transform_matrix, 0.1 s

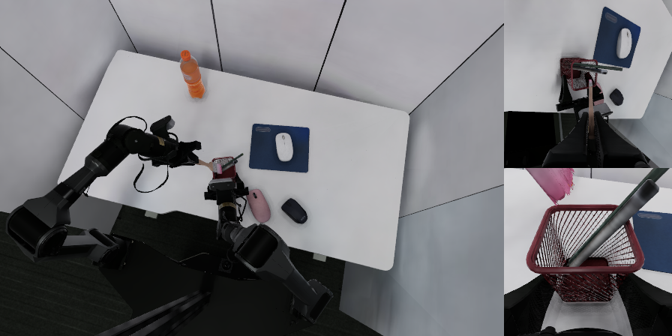R 309 34 47, 81 31 -49, 35 -94 0, 69. L 291 109 244, 18 -50 -85, 33 -78 53, 5. Camera 51 -123 1105, 28 7 -96, 24 -97 0
right matrix: 0.460 0.354 0.814 0.309 0.178 -0.935 0.306 0.034 0.870 0.004 -0.493 0.047; gripper: 0.069
left matrix: 0.927 0.330 0.176 0.291 0.373 -0.781 -0.501 0.109 -0.028 0.530 -0.847 0.244; gripper: 0.005

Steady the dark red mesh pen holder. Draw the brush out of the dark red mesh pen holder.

right matrix: 0.460 0.353 0.815 0.309 0.176 -0.936 0.306 0.034 0.870 0.003 -0.492 0.047; gripper: 0.090
left gripper: 0.000
